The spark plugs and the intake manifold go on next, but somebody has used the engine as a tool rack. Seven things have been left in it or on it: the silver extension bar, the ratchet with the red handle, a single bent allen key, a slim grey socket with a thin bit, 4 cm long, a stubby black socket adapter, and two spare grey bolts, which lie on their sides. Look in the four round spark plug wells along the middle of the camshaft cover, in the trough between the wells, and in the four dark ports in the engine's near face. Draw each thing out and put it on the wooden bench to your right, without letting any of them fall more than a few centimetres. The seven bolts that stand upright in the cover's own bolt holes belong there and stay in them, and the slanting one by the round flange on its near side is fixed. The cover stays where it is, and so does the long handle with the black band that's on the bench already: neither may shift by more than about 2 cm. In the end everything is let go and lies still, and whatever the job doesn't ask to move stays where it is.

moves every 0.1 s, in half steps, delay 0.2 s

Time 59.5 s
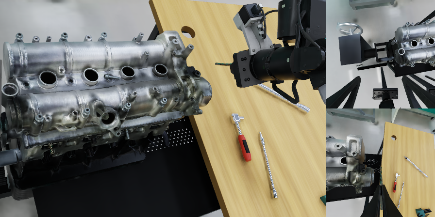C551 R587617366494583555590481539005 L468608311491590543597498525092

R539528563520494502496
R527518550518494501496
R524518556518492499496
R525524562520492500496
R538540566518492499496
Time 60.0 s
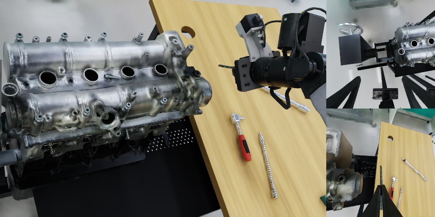C551 R595626373493580560589478539005 L468608311491590543597498525092

R528532556514494501496
R527536562512492500496
R528542567515492499496
R540558569513494498496
R530548555510494500496
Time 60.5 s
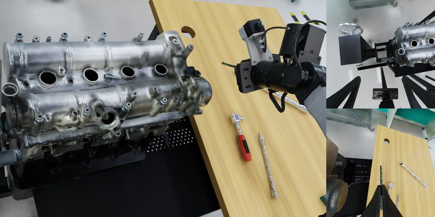C551 R601632381493575566589475538005 L468608311491590543597498525092

R524546556513494498496
R523546559518492499496
R528558565519492498496
R523576559521494498496
R512576555527492495496
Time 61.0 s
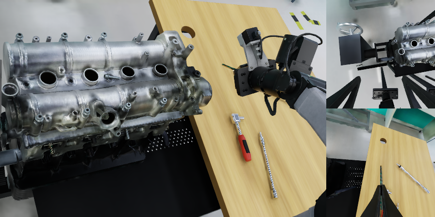C551 R608643388493572569588472538005 L468608311491590543597498525092

R501564549529492496496
R493558548536492495496
R487552546538494495496
R482548541538494495496
R486528538531494496496
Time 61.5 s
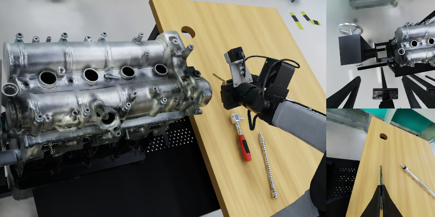C551 R610660391493567574587468537005 L468608311491590543597498525092

R486514538529494496496
R491508535525496495496
R490518529519496496496
R488526520513496496496
R491524517511498498496
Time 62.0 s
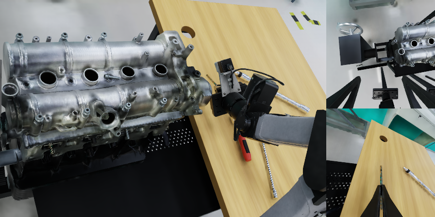C551 R609669394493556582586461534005 L468608311491590543597498525092

R493522515511498498496
R495516513509498498496
R496518511507498497496
R496520511
R496526511
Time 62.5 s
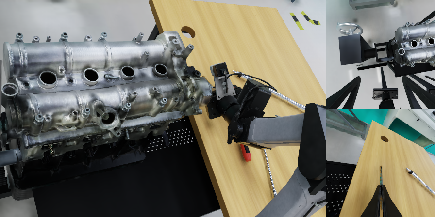C551 R608673395493553585585459533005 L468608311491590543597498525092

R494526509
R495520507
R495514507
R497512507
R495514507
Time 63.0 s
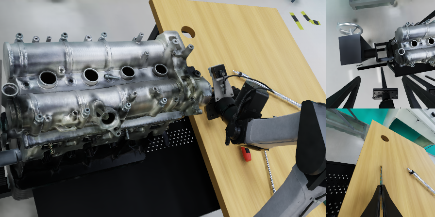C551 R608674395493552585585459532005 L468608311491590543597498525092

R495514505
R497512506
R499504506500500500518
R499500504500500500518
R499500504500500500513
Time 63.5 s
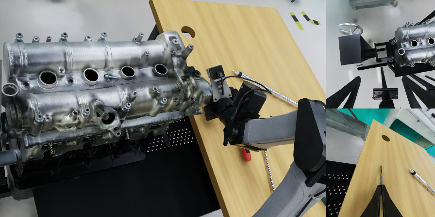C551 R607676396492552585585458533005 L468608311491590543597498525092

R501498504
R501498504
R501496504
R501496504
R501496504
